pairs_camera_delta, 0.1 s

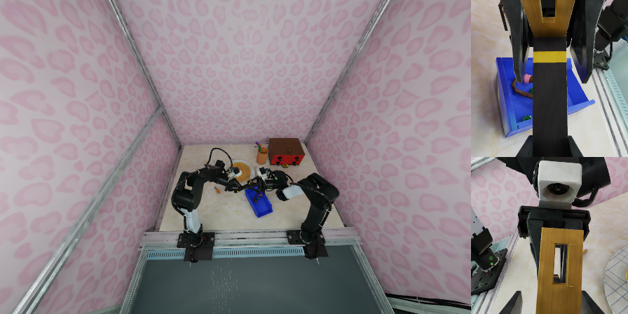R 85 167 823, -100 1 3, 2 -45 89, 45. L 29 191 838, 90 42 14, -5 39 -92, 24. Camera 887, -1 -64 -77

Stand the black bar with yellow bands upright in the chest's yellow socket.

R: position x=+1 y=+10 z=+6 rotation rx=-3.0 ry=+1.4 rz=-0.9 grip=+1 | L: position x=+0 y=+0 z=+0 rotation rx=+0.0 ry=+0.1 rz=+0.0 grip=-11
